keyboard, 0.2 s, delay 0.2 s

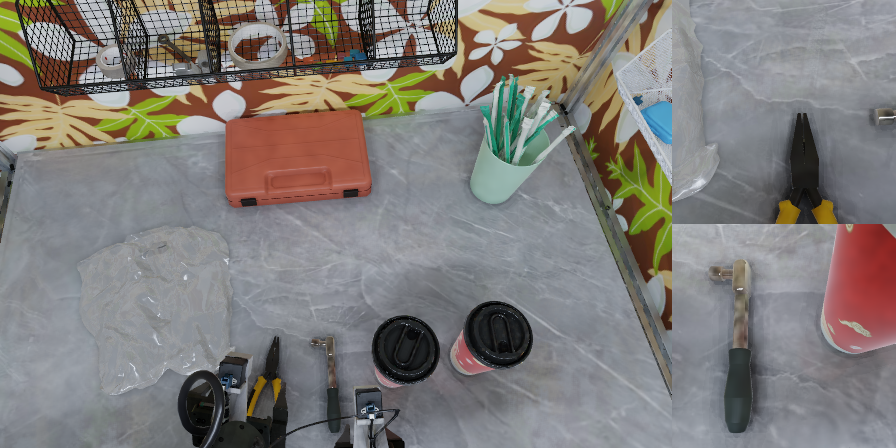R 38 692 27, -4 77 64, 100 1 6, 39. L -124 721 90, 13 63 77, 99 -1 -16, 90. Camera 799, 0 90 44, 100 0 0

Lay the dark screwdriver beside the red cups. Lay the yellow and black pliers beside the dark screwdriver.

esc
